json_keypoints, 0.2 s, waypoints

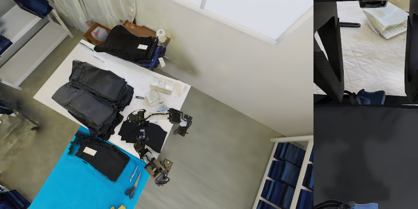R 331 -39 117, -10 18 -98, -92 -39 2, 51. L 323 -10 103, 38 -89 -25, -92 -40 -1, 13. Camera 148 72 1364, 13 -26 -96, -89 -45 0
{"right": {"points": [342.5, -60.7, 234.0, 363.3, -25.0, 116.0, 298.4, -52.8, 117.2]}, "left": {"points": [277.1, 96.8, 133.4, 308.1, -16.3, 102.8, 338.4, -3.2, 103.1]}}

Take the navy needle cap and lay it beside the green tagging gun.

{"right": {"points": [362.3, -85.8, 262.2, 381.7, -63.3, 142.7, 338.0, -97.3, 142.0]}, "left": {"points": [266.3, 114.6, 130.8, 314.4, 9.9, 96.0, 331.7, 19.8, 95.8]}}
